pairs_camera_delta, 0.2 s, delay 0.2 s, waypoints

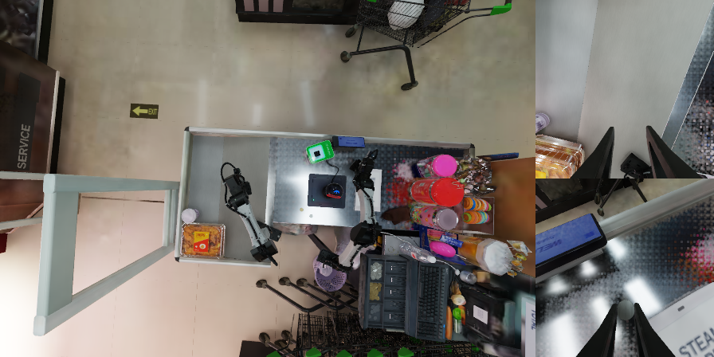R 547 -99 1264, 31 -52 79, 87 50 -2, 22. L -141 43 1166, -5 -21 98, 98 -20 1, 40. Camera 1308, 0 -4 -100

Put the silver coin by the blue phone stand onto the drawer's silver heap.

R: position x=+7 y=+101 z=-22 rotation rx=-3.0 ry=-1.0 rz=+5.6 grip=-4 | L: position x=+0 y=-1 z=+0 rotation rx=+0.1 ry=-0.3 rz=-0.4
